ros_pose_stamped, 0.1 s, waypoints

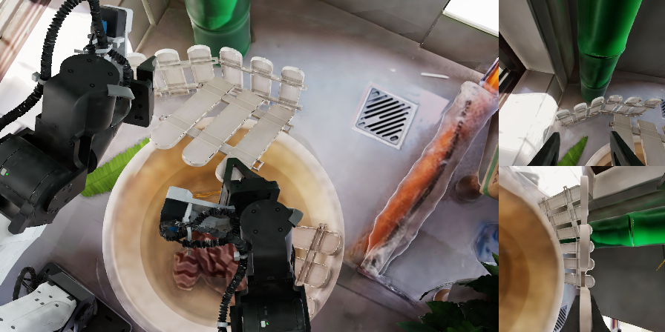R 328 106 289, 53 72 -45, 51 16 85, 7. L 353 287 365, 77 34 -54, 40 -91 0, 48. Camera 198 -18 1016, 19 14 -97, 59 -81 0
right_pose: {position: {x: 0.3284, y: 0.1062, z: 0.2886}, orientation: {x: 0.392, y: 0.757, z: 0.516, w: 0.082}}
right_gripper: {position: 0.0069}
left_pose: {position: {x: 0.3529, y: 0.2875, z: 0.3648}, orientation: {x: -0.858, y: -0.180, z: -0.470, w: 0.100}}
left_gripper: {position: 0.0478}

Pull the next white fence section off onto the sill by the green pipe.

right_pose: {position: {x: 0.3032, y: 0.1592, z: 0.2984}, orientation: {x: 0.292, y: 0.762, z: 0.551, w: 0.173}}
right_gripper: {position: 0.0000}
left_pose: {position: {x: 0.3069, y: 0.3137, z: 0.4024}, orientation: {x: -0.856, y: -0.211, z: -0.458, w: 0.115}}
left_gripper: {position: 0.0466}
